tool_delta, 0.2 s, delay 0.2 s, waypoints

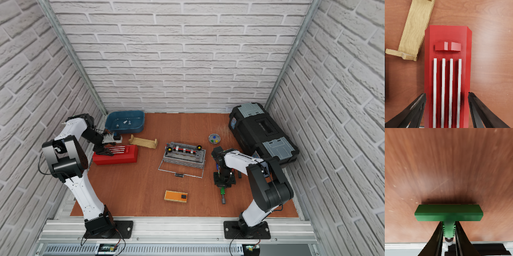R 160 865 313, 2 98 -18, 100 -2 0, 19. L -440 796 501, 37 93 3, 8 0 -100, 62. Camera 886, 0 77 64, 100 -1 0

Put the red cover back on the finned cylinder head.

R501500500500500500481 L499500504501500500499
